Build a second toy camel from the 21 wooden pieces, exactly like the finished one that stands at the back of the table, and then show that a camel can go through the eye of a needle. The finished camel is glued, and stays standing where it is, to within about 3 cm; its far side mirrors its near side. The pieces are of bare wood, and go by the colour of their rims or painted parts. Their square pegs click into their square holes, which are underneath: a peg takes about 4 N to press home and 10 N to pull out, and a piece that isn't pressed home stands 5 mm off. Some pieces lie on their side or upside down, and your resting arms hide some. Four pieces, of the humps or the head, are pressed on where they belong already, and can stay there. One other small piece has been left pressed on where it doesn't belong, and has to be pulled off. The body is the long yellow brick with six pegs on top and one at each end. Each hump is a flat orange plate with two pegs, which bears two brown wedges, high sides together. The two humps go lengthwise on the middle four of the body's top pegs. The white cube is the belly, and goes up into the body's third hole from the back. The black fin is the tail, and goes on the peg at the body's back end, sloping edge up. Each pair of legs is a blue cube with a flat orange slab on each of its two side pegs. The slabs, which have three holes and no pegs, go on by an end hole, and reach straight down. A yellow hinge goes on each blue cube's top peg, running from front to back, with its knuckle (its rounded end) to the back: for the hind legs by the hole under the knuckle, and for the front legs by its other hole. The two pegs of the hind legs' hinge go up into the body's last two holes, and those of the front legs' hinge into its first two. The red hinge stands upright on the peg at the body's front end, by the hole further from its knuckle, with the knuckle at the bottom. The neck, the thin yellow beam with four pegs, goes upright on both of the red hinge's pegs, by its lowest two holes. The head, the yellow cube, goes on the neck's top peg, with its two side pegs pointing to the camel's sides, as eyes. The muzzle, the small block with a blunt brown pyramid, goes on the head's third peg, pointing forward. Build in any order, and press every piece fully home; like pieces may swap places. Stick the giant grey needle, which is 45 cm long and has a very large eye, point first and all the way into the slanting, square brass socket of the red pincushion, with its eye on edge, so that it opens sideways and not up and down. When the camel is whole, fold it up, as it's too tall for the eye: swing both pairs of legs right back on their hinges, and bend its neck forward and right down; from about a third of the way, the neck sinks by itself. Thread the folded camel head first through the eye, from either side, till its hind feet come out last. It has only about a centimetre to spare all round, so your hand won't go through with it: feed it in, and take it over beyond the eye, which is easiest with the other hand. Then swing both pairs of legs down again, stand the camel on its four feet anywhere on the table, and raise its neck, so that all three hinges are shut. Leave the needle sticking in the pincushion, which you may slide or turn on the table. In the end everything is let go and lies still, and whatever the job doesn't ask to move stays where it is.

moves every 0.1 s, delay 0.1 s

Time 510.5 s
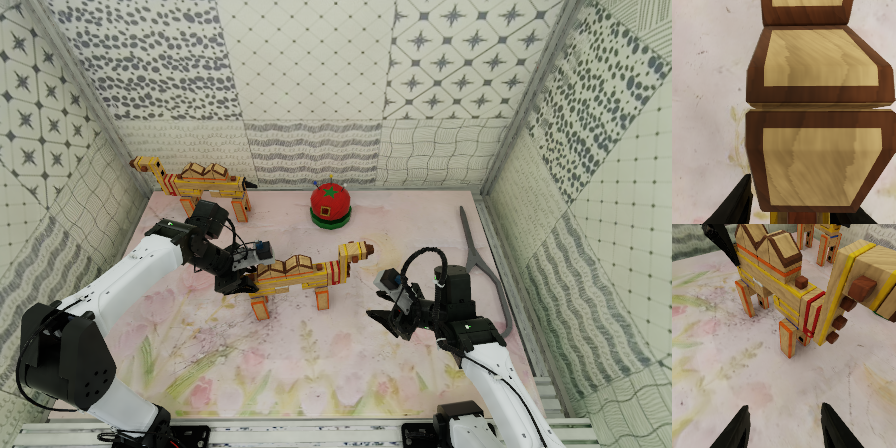C551 R519672338423548543549500587049 L451679357550586510518501402049

L485510488495499512500
L485510489495499512500
L485510489495499512500
L485511489495499512500
L485512488495499512500
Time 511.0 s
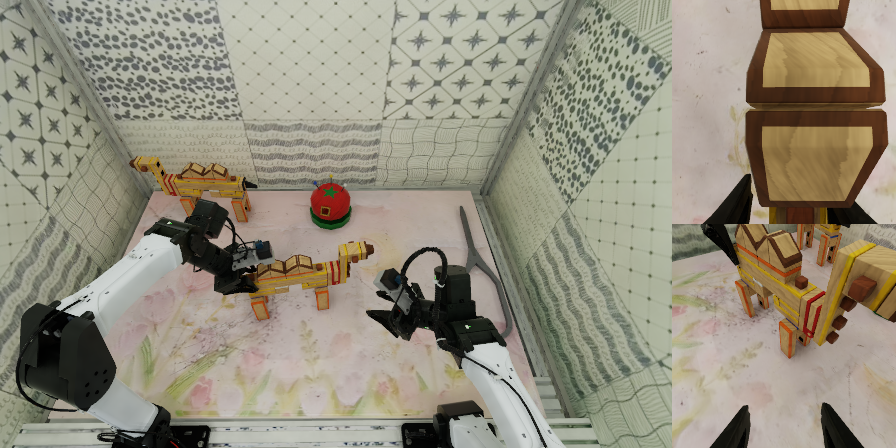C551 R519672338423548543549500587049 L451679357550586509518500402049

L485513488495499512500
L485513488495498512500
L485512488495498512500
L485513488495499512500
L485513488495499512500
L485512488495499512500
L485513488495499512500
L485513488495498512500
L485512489495499512500
L485513488495499512500
L485513488495499512500
L485512488495499512500
L485513488495499512500
L485513488495499512500
L485512488495499512500
L485512488495499512500
L485512488495499512500
L485512488495499512500
L485512489495499512500
L485512490496499511500
L487510493497498509500
L488509495498498508500
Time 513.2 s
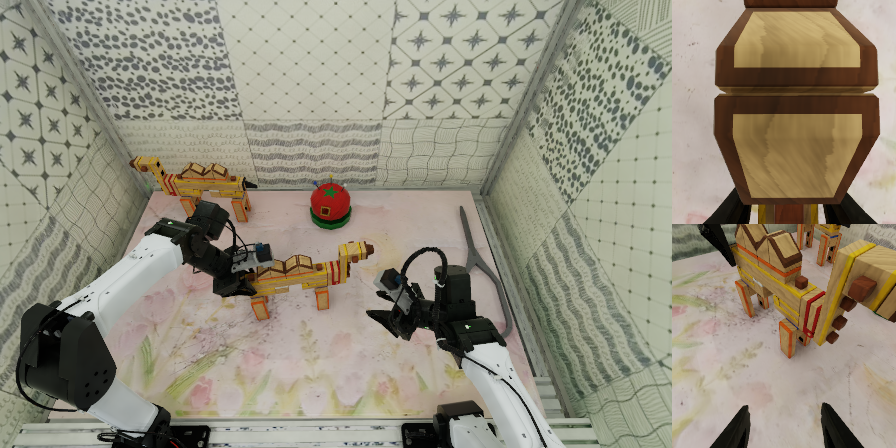C551 R519672338423548543549500587049 L450679355547588507518499402049

L489508495498499508500
L489508495498499508500
L491506496499499506500
L493503498500499505500
L493503498500499505500
L493503498500499505500
L493503498500499505500
L493503498500499505500
L493503498500499505500
L494503498500499504500
L495502498499499503500
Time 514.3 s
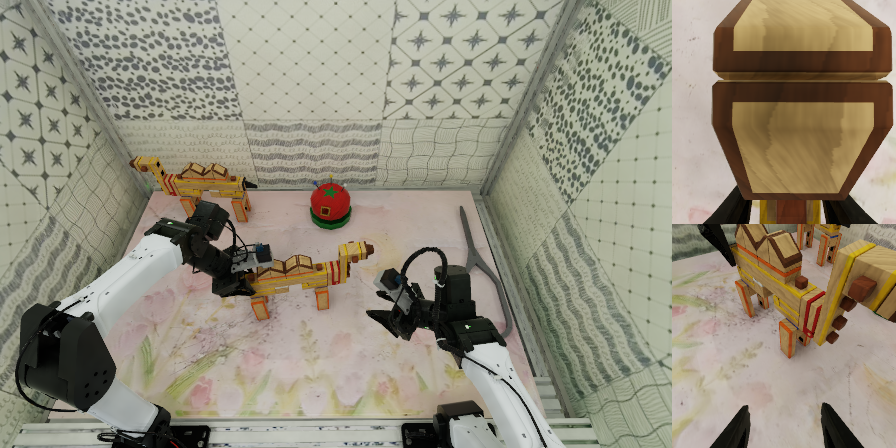C551 R519672338423548543549500587049 L448680355545589508518500402049

L496502497
L497502497
L497502498
L497502498
L498502498
L498502498
L498502498
L498502498
L498502498
L498502498
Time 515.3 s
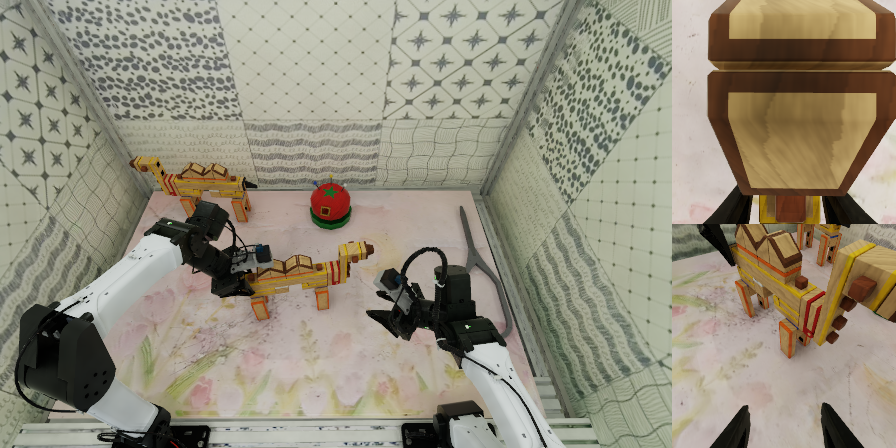C551 R519672338423548543549500587049 L448680355544590508518500402049

L498501499
L499501499
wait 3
L502499500500500499500
L505498501501501497500
L507496502501501495500
L507496502501501495500
L509495503501501494500
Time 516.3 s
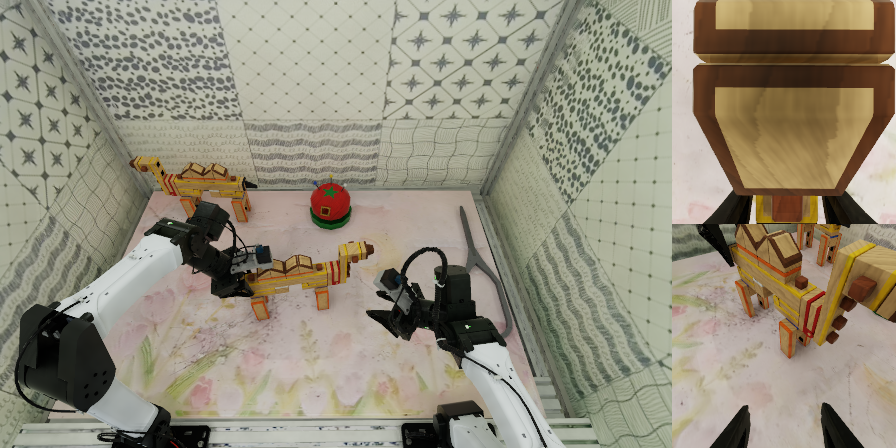C551 R519672338423548543549500587049 L448680355544590508518499402049

L510494504502502493500
L509495503502501494500
L508495503502501495500
L506496503501501496500
L505497502501501496500
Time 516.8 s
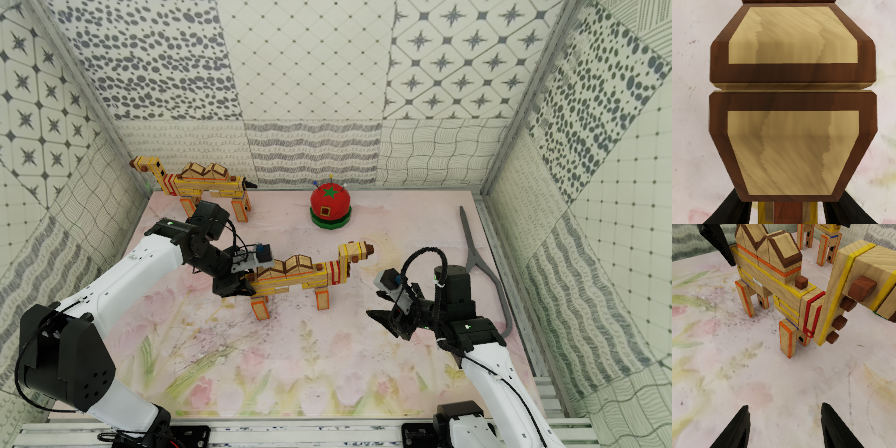C551 R519672338423548543549500587049 L449679355546588508518500402049

L505497502501501496500
L505497502501501496500
L504497502501501496500
L504497502501501497500
L504497502501500497500
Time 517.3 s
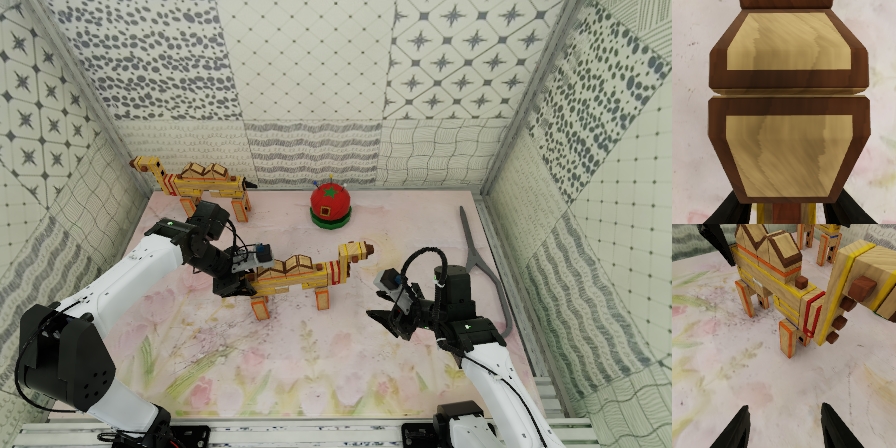C551 R519672338423548543549500587049 L450679355547588507517499402049

L504497503501500497500
L504497503501500497500
L504497503501501497500
L504497503501501497500
L504497503501501497500
L504497503501500497500
L504497503501500497500
L503498503501500497500
L503498503501500497500
L503498502
L503498502
L502498502
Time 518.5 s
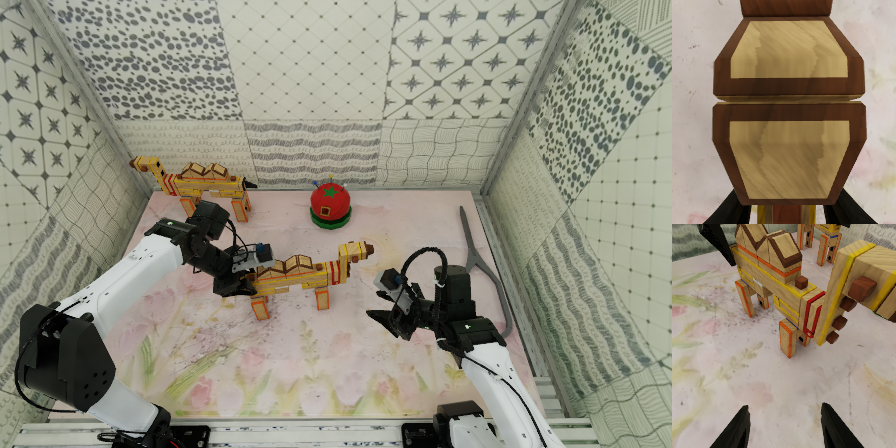C551 R519671338423548543549500587049 L450679355548587508517499401049

L502498502
L502498502
L502498502
L502498502
L502499502
L501499501
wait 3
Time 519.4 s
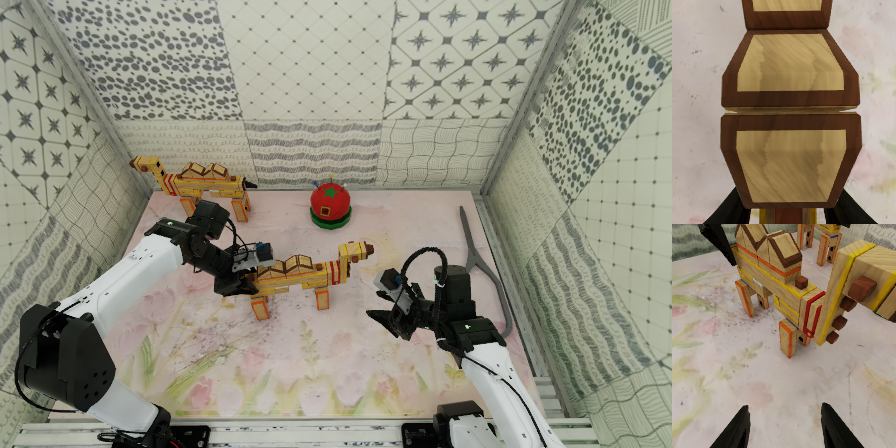C551 R519671338423548543549500587049 L451678355549587508517500401049

R498500497499501498493 L501500500501500500460
R496499495498502497493 L501499500501501499460
R494499491497503495484 L501500500500500500470
R495497490496506493488 L500500500500500500470
R495497489496508492477 L506485502503501496470
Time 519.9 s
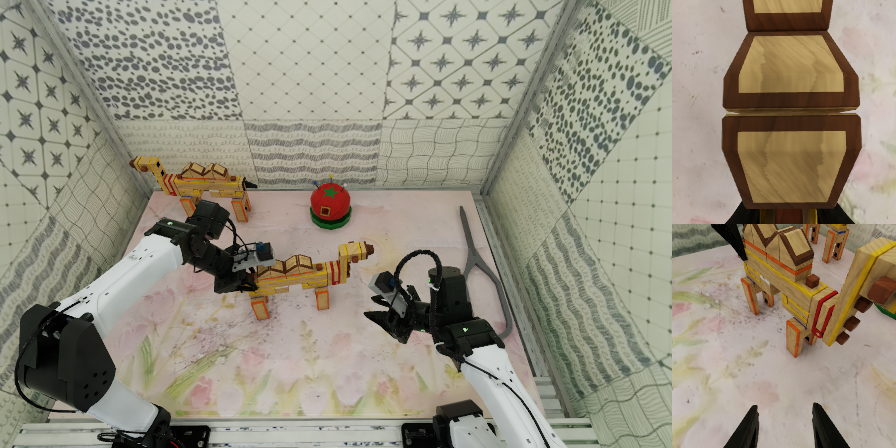C551 R515671335424551541547500588031 L451678356549587508517500401031

R496498490496510492482 L510471505505502492490
R498500492496512493491 L513460508507502490490
R497500491497514493486 L516452506506502487490
R495498489498516493486 L519447505505501484490
R494497489500518495500 L524455499499500480490
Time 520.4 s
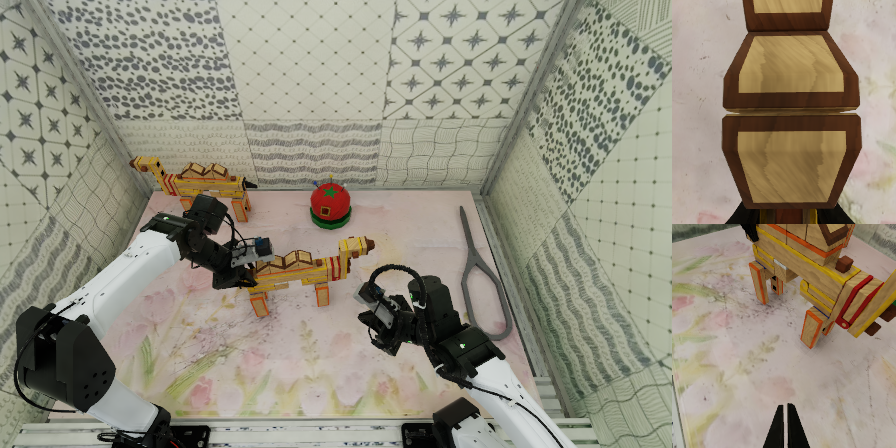C551 R509671327431559542551498586000 L451672357551586510517501401031

R497496493502520497500 L528462494494499477490
R499498499503521500500 L532470491490498473490
R500500503503521501500 L535473491488497471490
R499505511503518501500 L537476491486497470490
R498510518503516501500 L537479490484497469490
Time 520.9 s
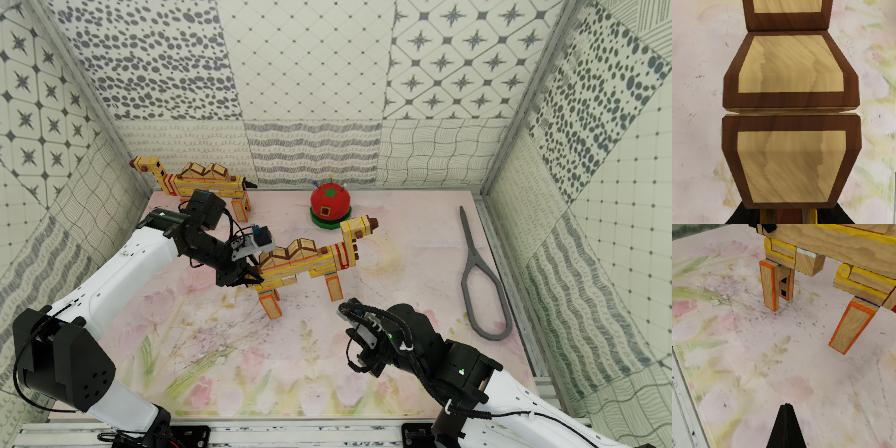C551 R504669320436559550559495580000 L457668353564577502524483404031

R500507518503512502500 L536479491484498469490
R501505514502509502500 L537478492484499469490
R502500509502506502500 L537476493484501469490
R503499507502505502500 L538476493484502469490
R503500506502504501500 L536477492484504470490
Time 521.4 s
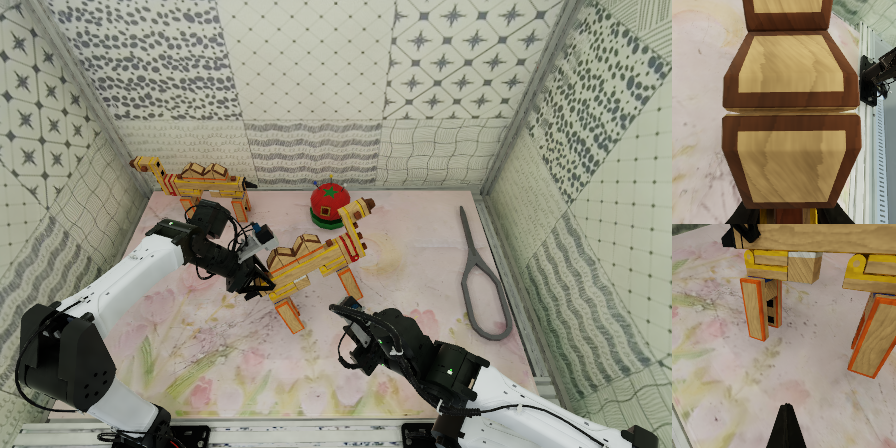C551 R503672323441559555565495576000 L465669349579561493527455415031

R503500506502504501500 L532479492485504473490
R503500506502504501500 L526477495490505476490
R503500506502504501500 L523476496493505478490
R503500506502504501500 L521476496495506478490
R503501505502504501500 L520478495496506479490
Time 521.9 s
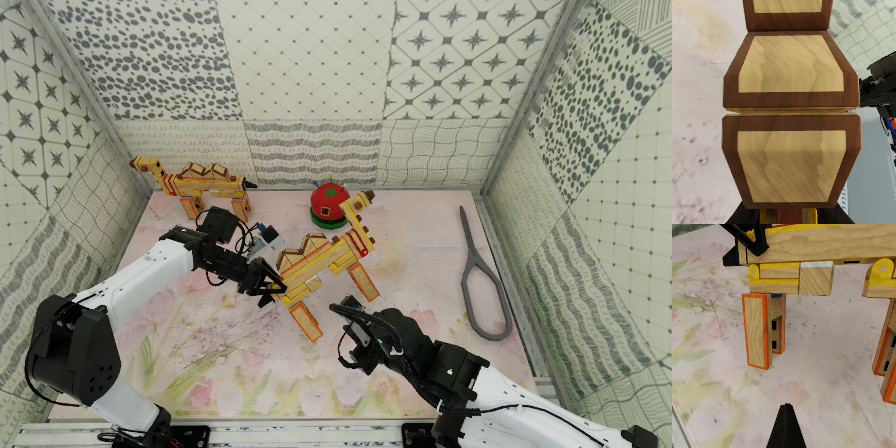C551 R503671324441558556566495575000 L471669347586549486523437426031

R502501504501503501500 L519479495495507480490
R502501503 L519479495495507480490
R502501503 L518479496497507480490
R502501503 L516479495498507481490
R502501503 L513479496501507483490
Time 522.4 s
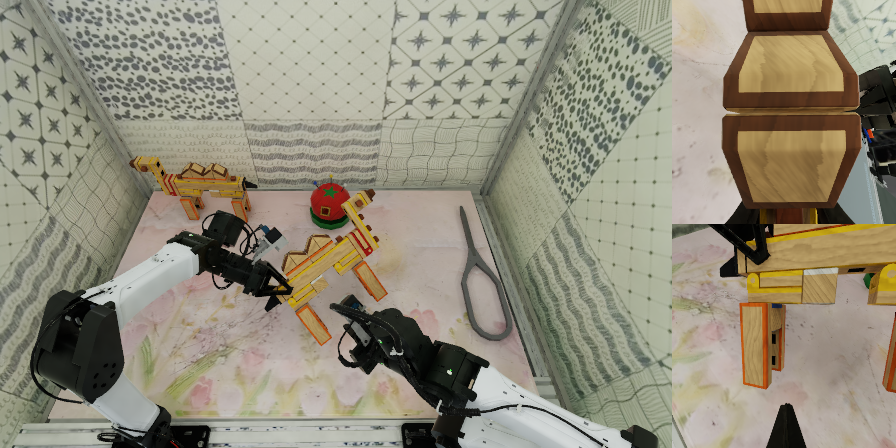C551 R503671324441558557567495574000 L474670346589541481519428434031

R502501502 L512478497503507484490
R501501502 L510479498504507484490
R501501502 L510479498504507485490
R502501502 L510480497505507485490
R502501503 L509480498505507485490
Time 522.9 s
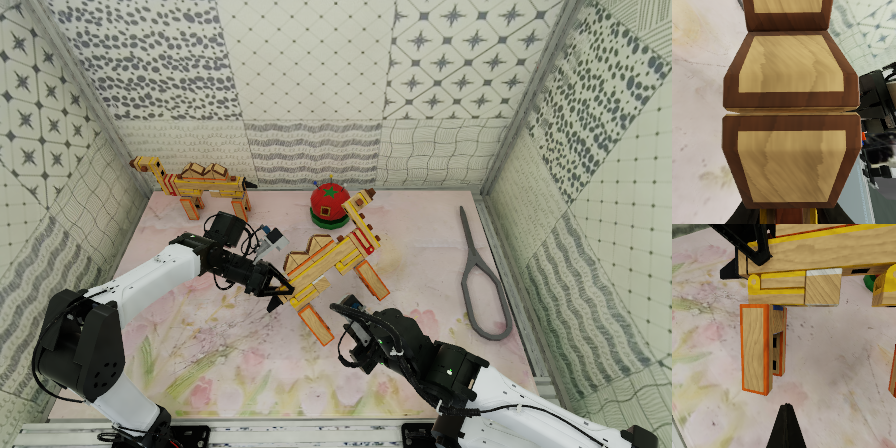C551 R503671324441558557567495574000 L475669346590539481518426435031

R502501503 L509480498505507485490
R501501502 L509479497505507485490
R501501502 L509479498505507485490
R501501502 L509480498505507486490
R502501502 L509480498505507486490
R501501502 L509480498505507486490
R501501502 L509479498506507486490
R502501502 L509479498506507486490
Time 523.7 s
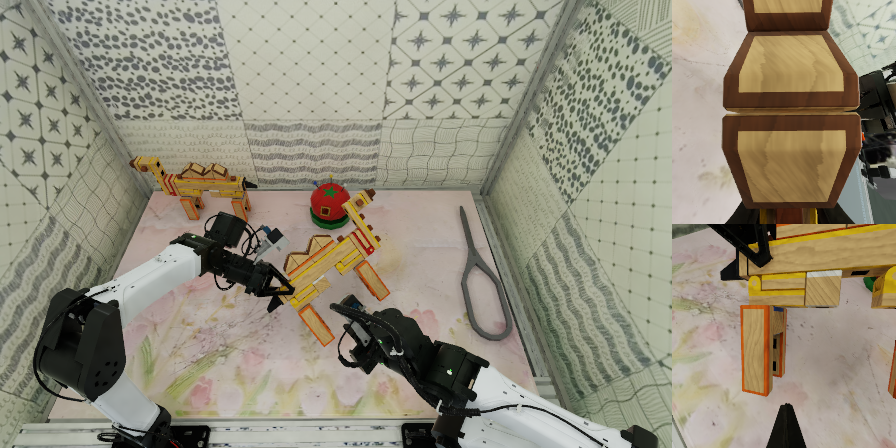C551 R503671324441558557567495574000 L475669346590539480518425436031

R502501502 L508479498506506486490
R502501502 L508479498506506486490
R501501502 L507480498505506487490
R501501502 L507481497504506488490
R501501502 L506481496504506488490
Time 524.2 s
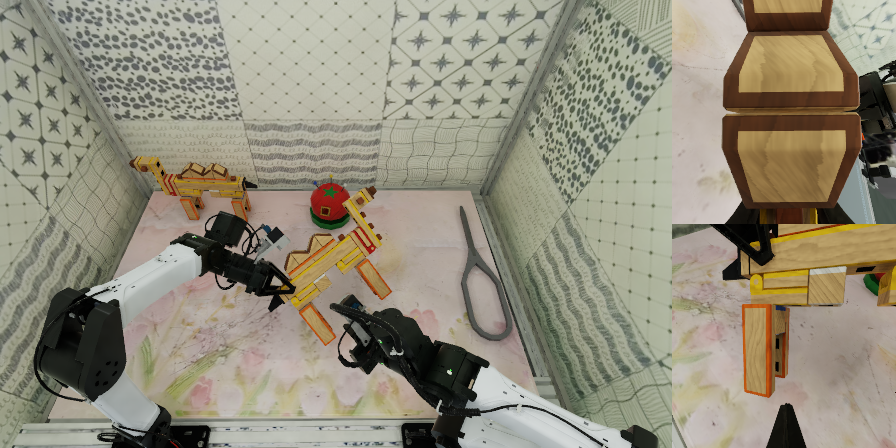C551 R503671324441558557567495574000 L476669346591537480516426434031

R502501502 L506482497504506488490
R502501502 L506482497504506488490
R502501502 L506482497504506488490
R502501502 L506482497504506488490
R502501502 L506482497504506488490
R502501502 L506482497504505489490
R502501502 L505484498503504491490
R502501502 L504486498502503493490
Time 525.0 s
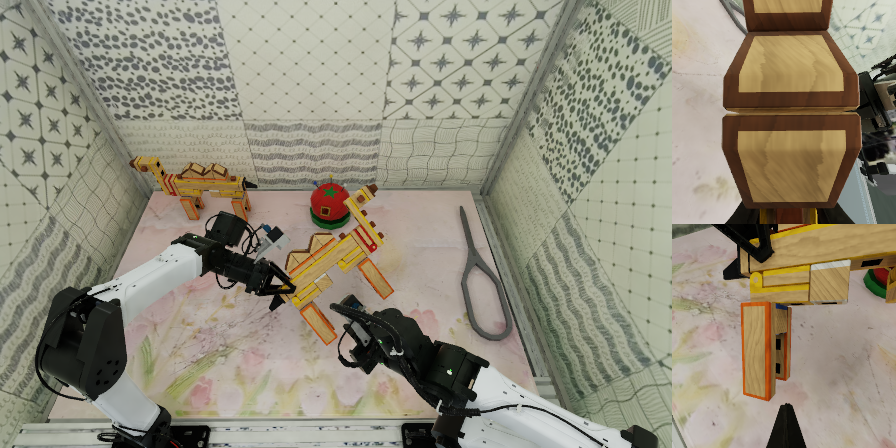C551 R503671324441558557567495574000 L477667346592533478510427432031

R502501502 L503489498501503494490
R502501502 L502490498501502495490
R501501502 L502490498501502495490
R501501502 L502490498501502495490
R501501502 L502491498500502496490
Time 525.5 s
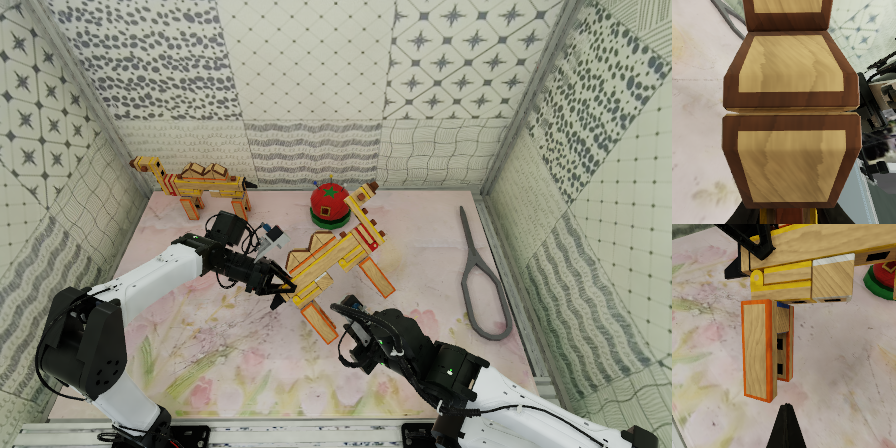C551 R503671324441557557567495574000 L477667346592532478509428432031

R502502502 L502491497500502496490
R502501502 L502491498500502496490
R501501502 L502491498500502496490
R501501502 L501495497499501498490
R501501502 L500498497497501500490
R502501502 L500501497496500501490
R501501502 L499504497495500503490
R501501502 L499505497495499504490
R501501502 L499507497494498506490
R502501502 L499506498495498505490
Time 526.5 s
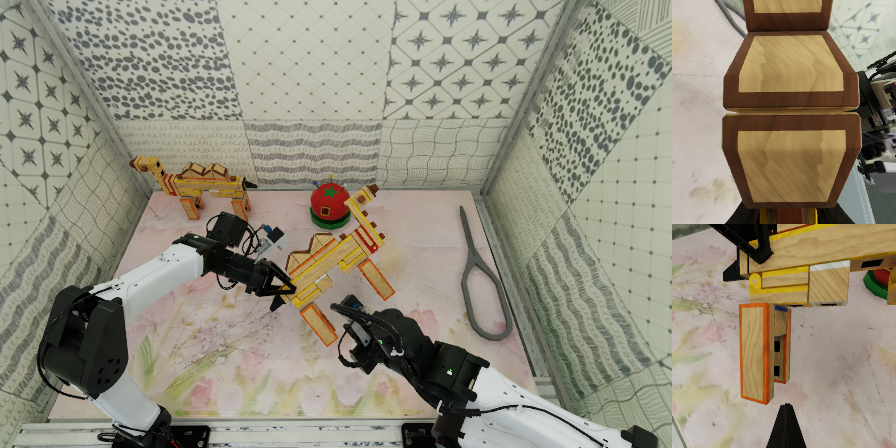C551 R503671324441557557567495574000 L477668345592533477510426434031

R502501502 L499505498495498505490
R501501502 L498504499496498504490
R501501501 L498504498496498504490
R501501501 L498503499496499504490
R501501501 L498503498496499504490
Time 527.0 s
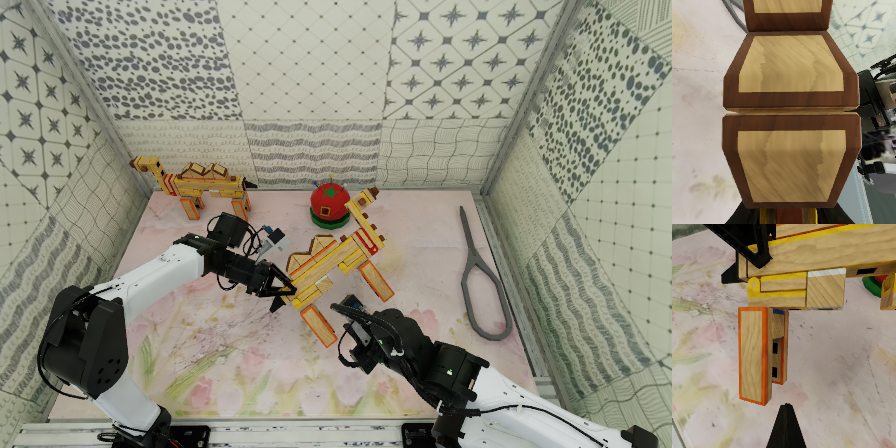C551 R503671324441557557567495574000 L477669345591534477512425435031

R501501501 L498503499496499503490
R501501501 L499501500498499503490
R501501501
hold
hold
hold
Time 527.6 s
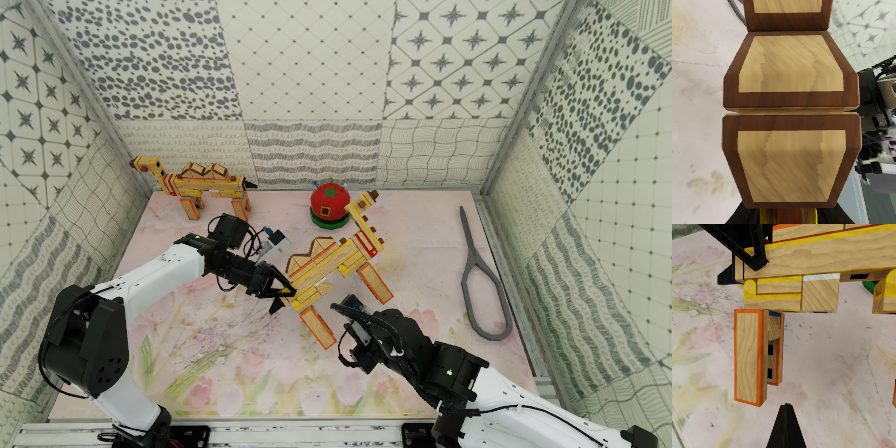C551 R504671325442557557567495574000 L476669344591535477513424437031

hold
hold
hold
hold
hold
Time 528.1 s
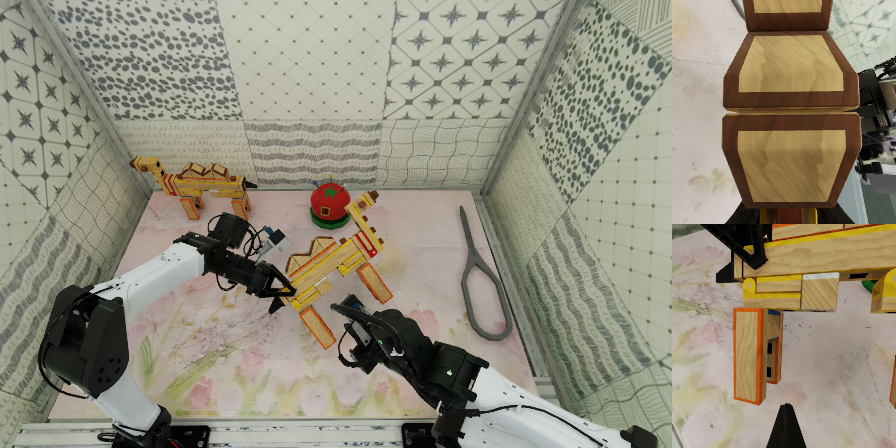C551 R504672325442557558568495573000 L476669344590537477515424437031

hold
hold
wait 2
R497503504
R494506507500501499500 L500500500
R490509510
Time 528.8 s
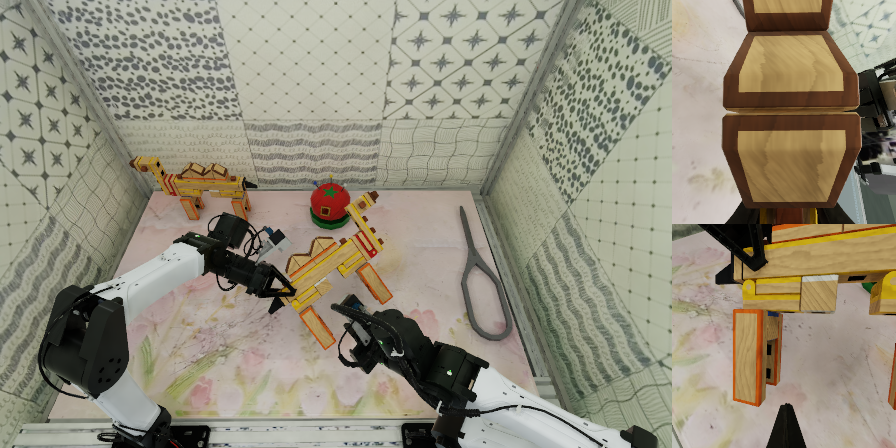C551 R503671325441556558568495573000 L476669344590537477515423438031

R489509512 L500501501
R488511514
R488509515
R488505513
R488504511 L500501501501500500490
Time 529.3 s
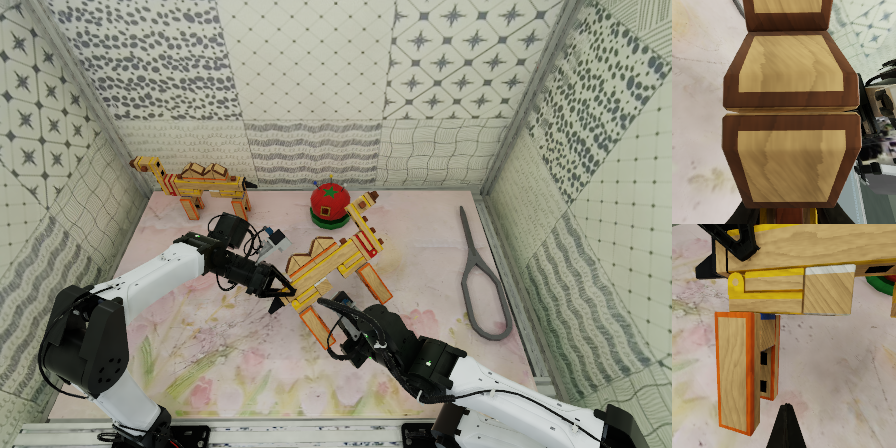C551 R499677330444559558569494572000 L476669344590537477515423438031

R490503509
R491504508
R492504507
R492504506
R493504506
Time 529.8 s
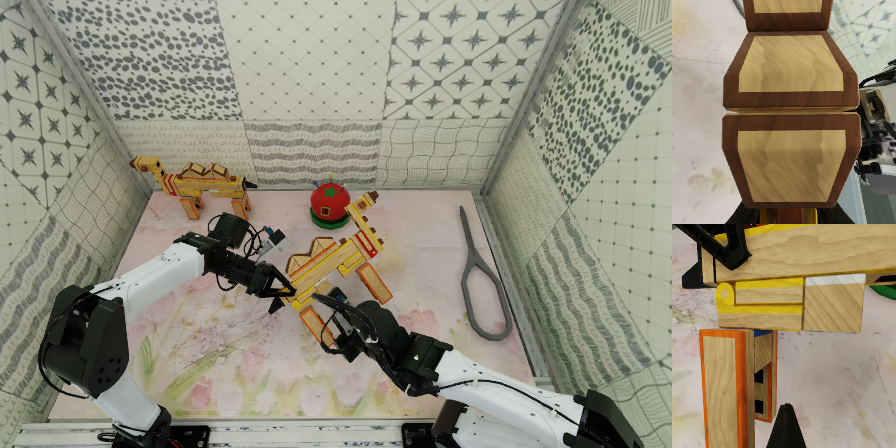C551 R496679333444558559570495571000 L476669344590537477515423438031

R493505505
R495503504
R497502502
R498501501
R498502500
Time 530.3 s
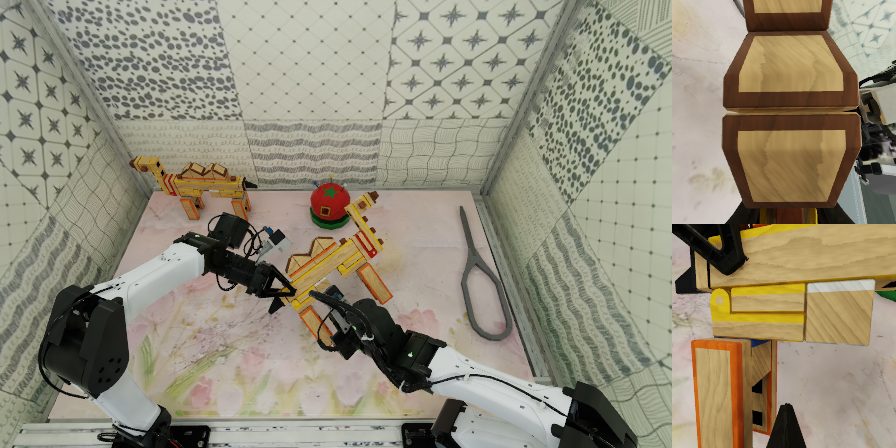C551 R495680334444557560570495571000 L476670344590537477515424437031

R498502500
R499503500
R499503500
R499503499
R499503499
R499503500
R499503499
R499503499
R499503499
R499503500
R499503500
R499503500
R499503500
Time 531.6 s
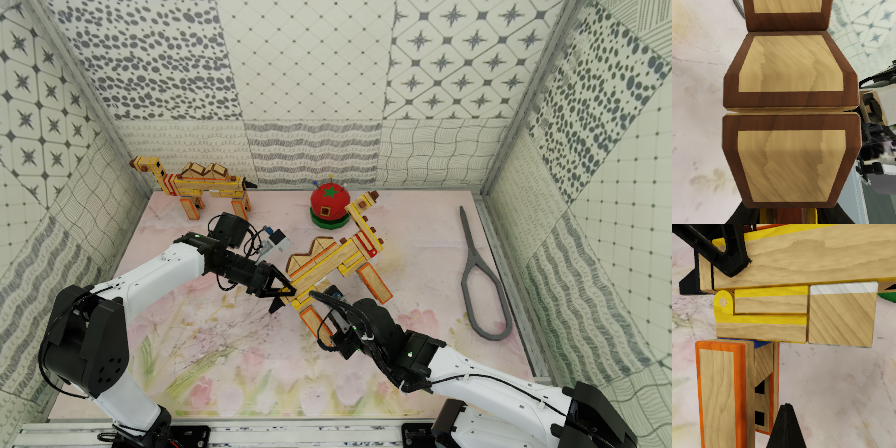C551 R495680334443557559570495572000 L476670345590537477515424437031

R500502500
hold
hold
hold
hold
R495502496499500499500 L499501500
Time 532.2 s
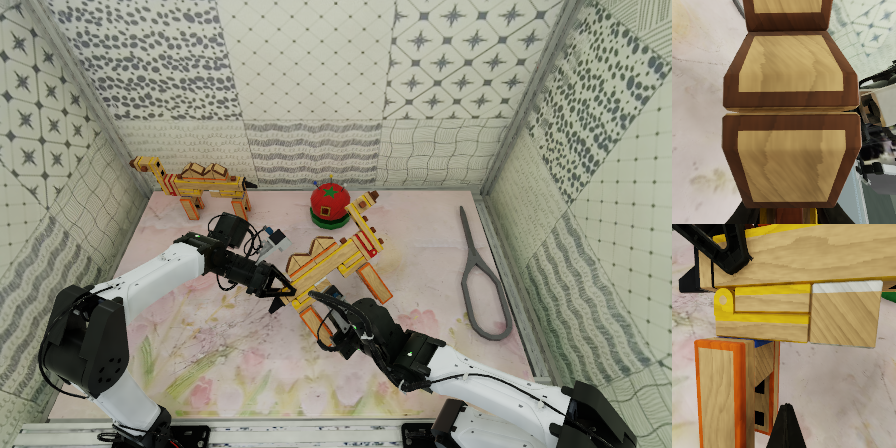C551 R495680334443557559569494572000 L476670345590537477515424437031

R490504491 L499502500500499501490
R486506487 L499501500
R484506486
R485505488500503501500
R483505489500503501500 L500500499
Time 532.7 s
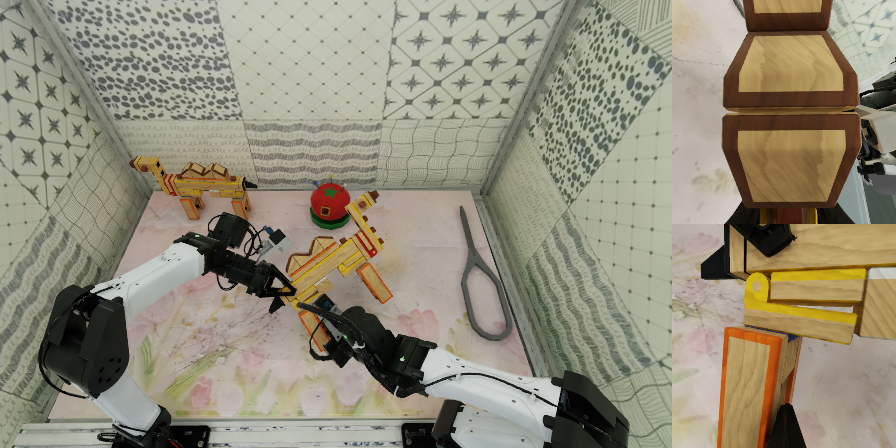C551 R490683330443560557567493574000 L476670345590537478515425436031

R482504489500503502500
R480502490500504502500
R478499492500504503500
R476495494500504504500
R473488497501504505500 L500499498
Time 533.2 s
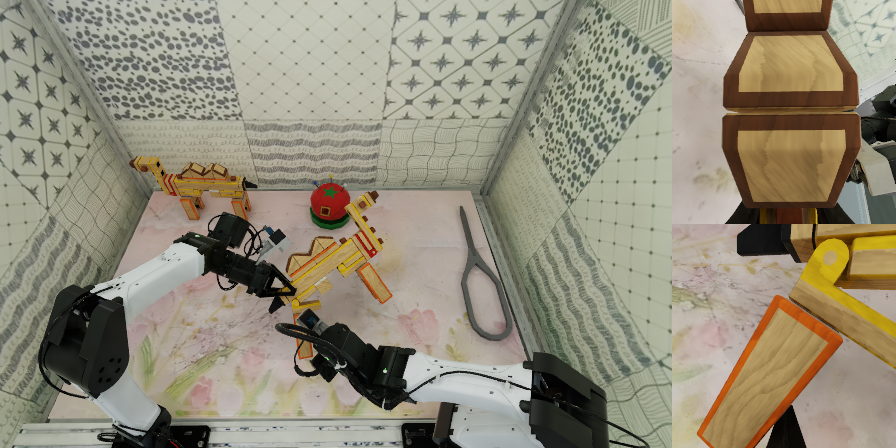C551 R484689324446563556566491574000 L476670345590538478516425436031

R470484499501504506500 L500499498
R469482500502503506500 L500499497
R469480502502503507500 L500499497
R469478504502504507500 L499499497
R469477505502504507500 L499499497
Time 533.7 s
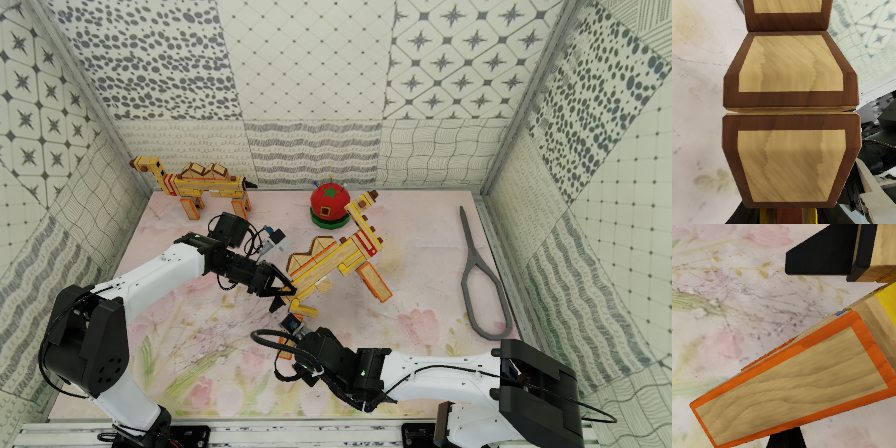C551 R475688323446563556566491574000 L476670345590538478517424437031

R467474509502504506500 L499499497
R468472511502503506500 L499499497
R477476509502503505500 L499499497
R487482506501503504500 L499499497
R499493499501503503500 L499499497
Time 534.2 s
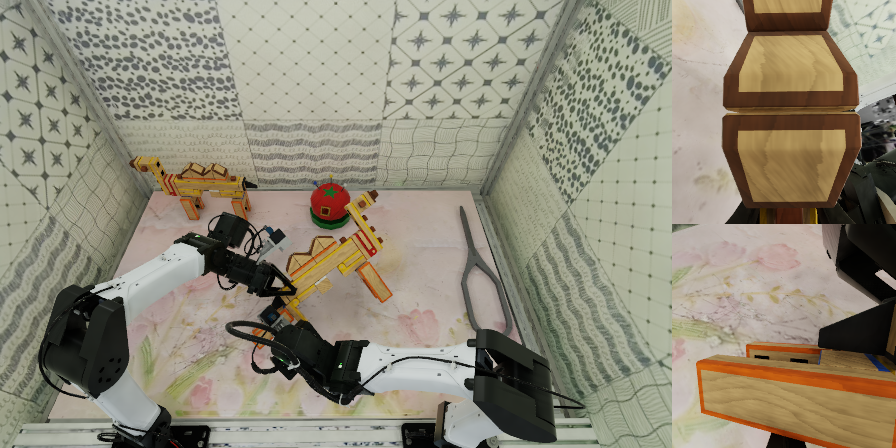C551 R466684325444561556567493574000 L476670345590538478517424437031

R505499493501503503500 L499499497
R509495490501503503500 L499499497
R512489487501503503500 L500498497
R516477488501504503500 L500497498
R522473488501504502500 L500497499
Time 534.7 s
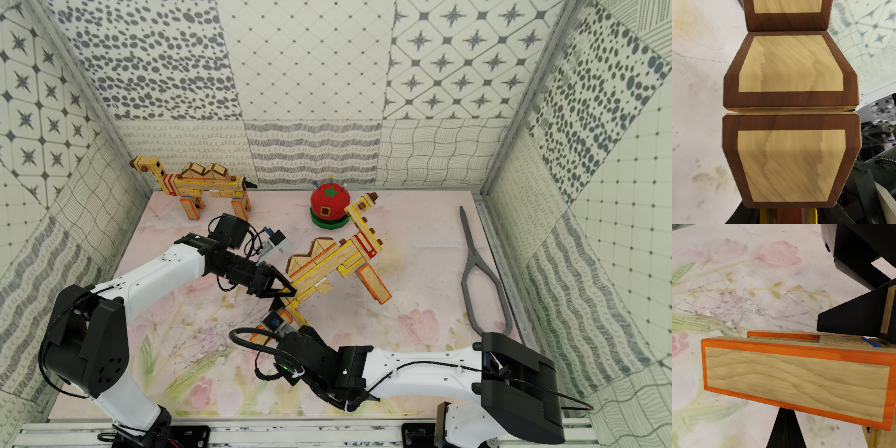C551 R468682322443559557567494574000 L476671345590538478517424438031

R532475496501506497500 L500497499
R539477504500507494500 L500497499
R535484507500507492500 L500497499
R535482513500507492500 L500497499
R536479518501508491500 L500497499
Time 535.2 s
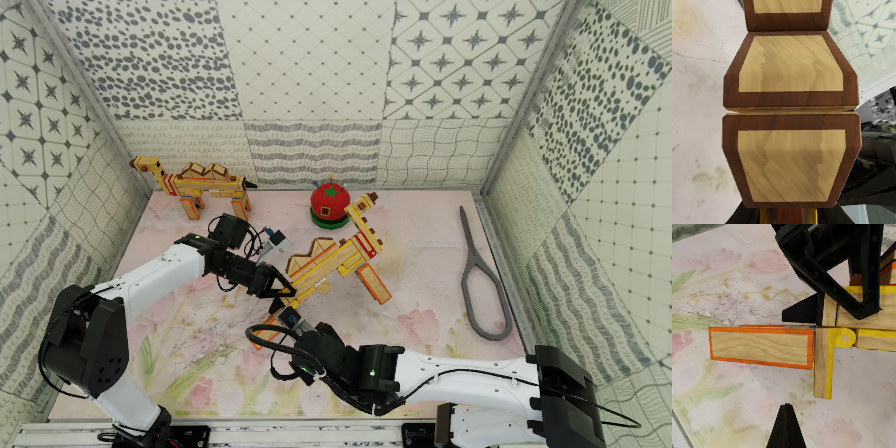C551 R479674321447561559570491571000 L476671345590538478517424438031

R539476521501508491500 L500497500
R540476520501507491500 L500497500
R541478519500506490500 L501498500
R542481518499505489500 L501498500
R541483517499504489500 L501498500
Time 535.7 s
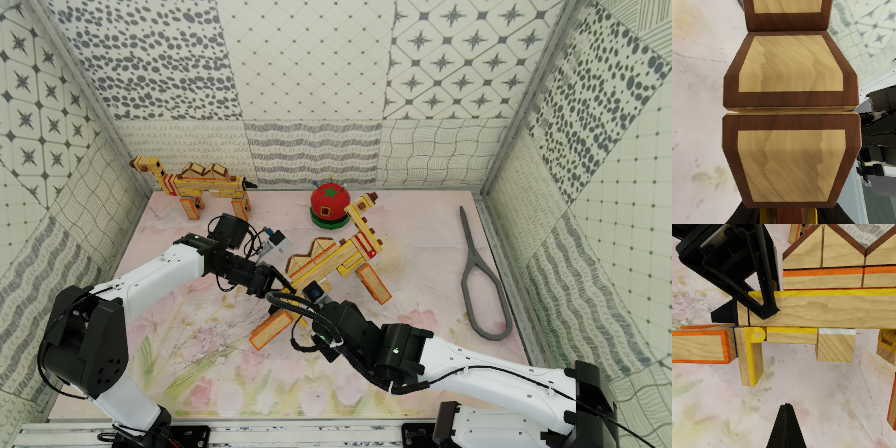C551 R494666331460565565577484562000 L476670345590538478517424438031

R542485516498503490500 L501498500
R541486515498503490500 L501498500
R541487516497503491500 L501498500
R539488516497502492500
R538490514497501492500
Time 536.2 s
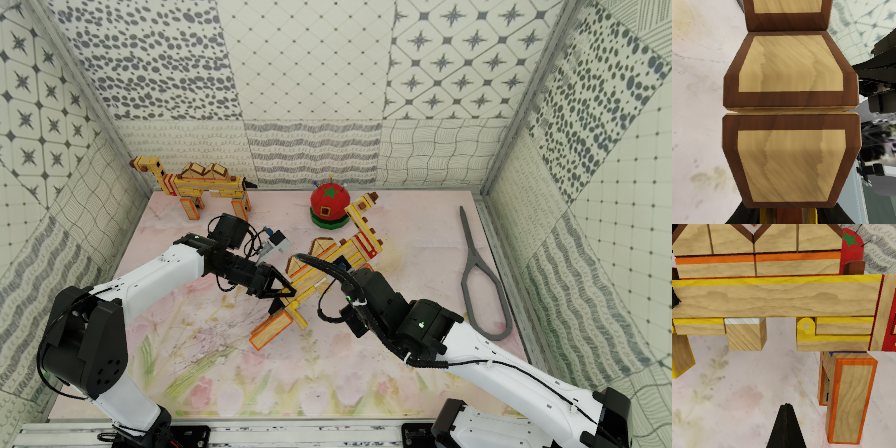C551 R511662341474570566580478555000 L476670344590538478517424437031

R537493514497501493500
R535494514497500493500
R527495511498500495500
R520498511498499496500
R514501512498498497500
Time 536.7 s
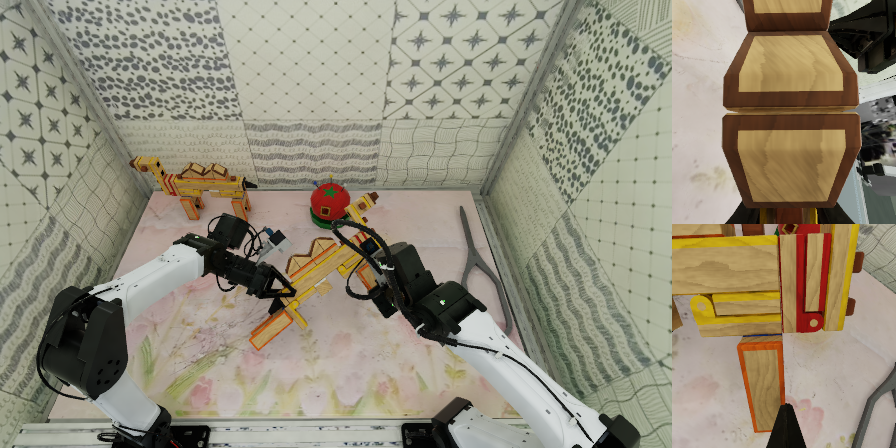C551 R525662348484574565582473551000 L476670344590538478517424437031

R512503514498499498500
R505504513
R498503512
R495503510502497500500
R496504509
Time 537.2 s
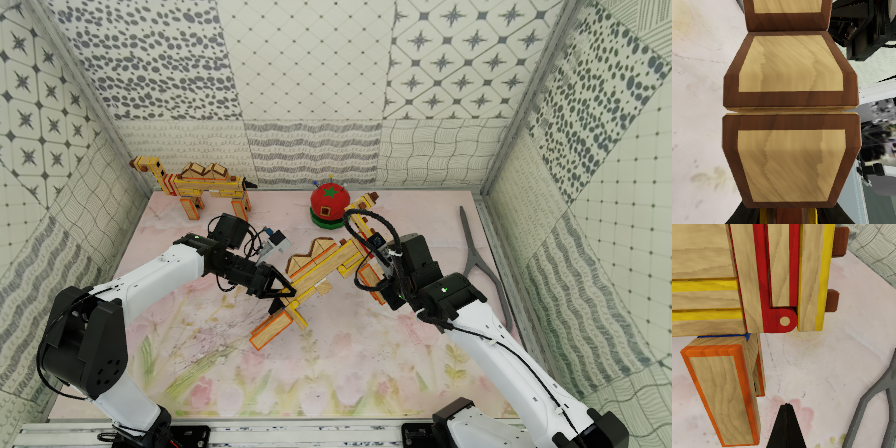C551 R529665353485576564581472552000 L476670344590538478517424437031

R497505506
R498506506
R498507506
R498508506
R499507505
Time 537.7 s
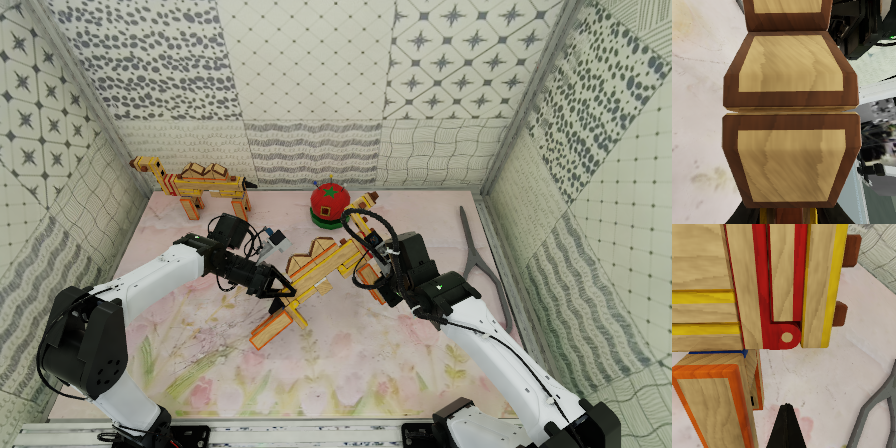C551 R528667355485575564580472552000 L476670344590538478517424437031

R499504503
R499502501
hold
hold
hold
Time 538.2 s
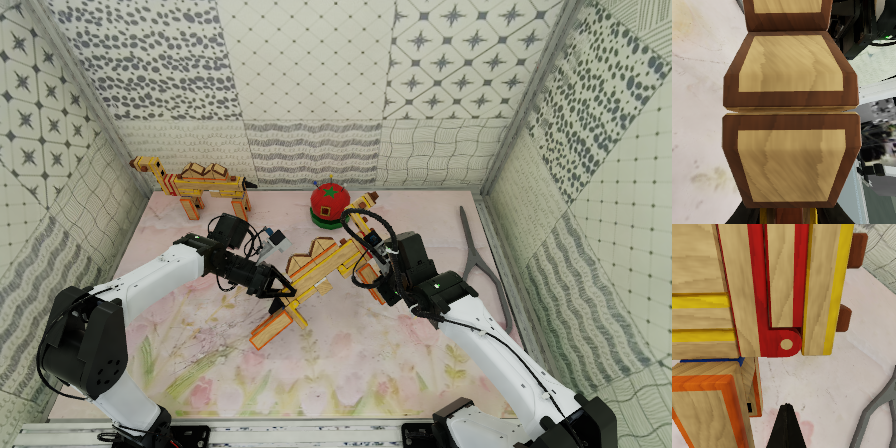C551 R528668356485575564580472553000 L476670344590538478517424437031

R500502500
R500502500
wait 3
R495505496499500501500 L499500501
R489509493499500502500 L499501501
R488513486
R489513482 L500500501
R491510481501502502500
R490507480502502503500
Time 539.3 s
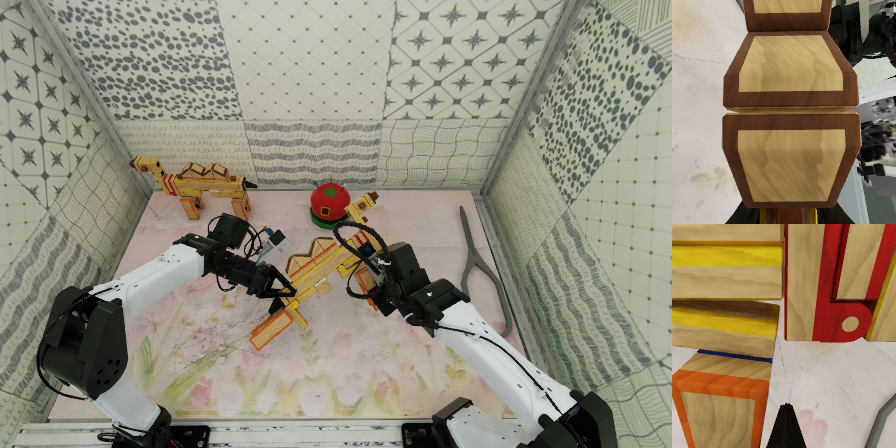C551 R524675351483577561579473555000 L476670345590538478517424437031

R488507481502503503500
R486507481502503502500
R484506483502504502500
R483505484502505502500
R481503485502505503500
